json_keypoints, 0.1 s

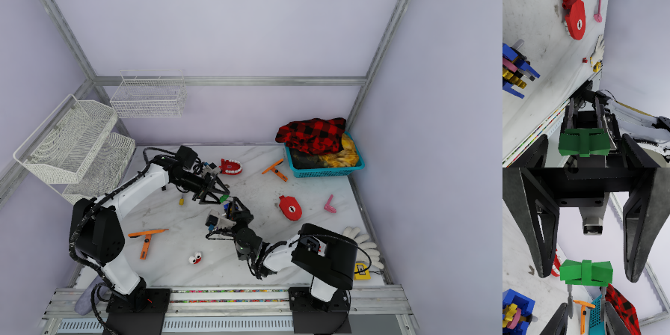R 276 -13 195, 97 26 0, 13 -49 86, 33. L 287 26 217, -21 -85 -49, 4 -50 86, 67. Camera -105 -70 883, 62 -1 -79, -1 -100 1
{"right": {"points": [160.2, -44.2, 195.0, 272.6, -0.1, 172.4, 279.5, -26.1, 218.3]}, "left": {"points": [311.5, 127.8, 275.7, 288.3, 4.1, 254.6, 285.0, 47.8, 180.0]}}

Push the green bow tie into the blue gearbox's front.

{"right": {"points": [160.5, -44.7, 194.7, 274.9, -8.3, 186.3, 277.6, -18.3, 204.0]}, "left": {"points": [312.7, 126.8, 274.5, 289.6, 3.1, 253.5, 286.3, 47.1, 178.4]}}
